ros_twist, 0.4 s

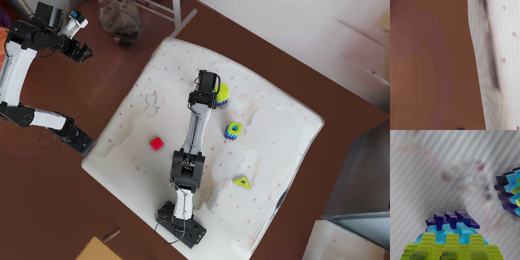R 433 -92 142, 32 24 -92, 60 -80 0, 49. L 274 352 315, 48 0 -88, 0 -100 0, 94. Camera 30 -353 1234, 25 18 -95, 60 -80 0

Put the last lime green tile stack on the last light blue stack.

right_twist: {linear: {x: -0.001, y: -0.001, z: -0.007}, angular: {x: 0.00, y: 0.01, z: 0.00}}
right_gripper: {position: 0.032}
left_twist: {linear: {x: 0.000, y: 0.000, z: 0.000}, angular: {x: 0.00, y: 0.00, z: 0.00}}
left_gripper: {position: 0.095}
